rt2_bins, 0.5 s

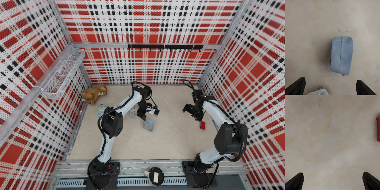R 318 -304 121, 16 0 -99, -60 -80 -9, 92. L 314 23 129, -17 -29 -94, -88 47 1, 74. Camera -123 76 888, 64 -2 -77, -2 -100 2

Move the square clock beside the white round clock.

0 128 128 128 128 128 128 0 128 128 128 128 127 127 51
